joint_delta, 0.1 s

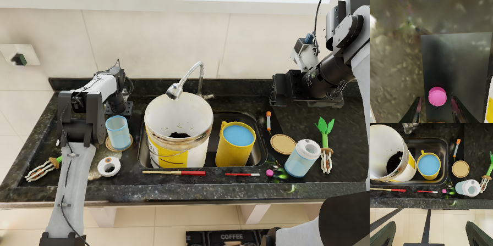R joints -13 78 99 -84 -7 -11, 276 -274 369, 47 2 -88, -1 -100 -2, 92. L joints -2 156 136 -57 0 0, 567 211 24, 23 -1 -97, -4 -100 0, 40. Camera -120 6 702, 70 -6 -71, -4 -100 4

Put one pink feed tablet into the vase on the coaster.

L499508494513501500501
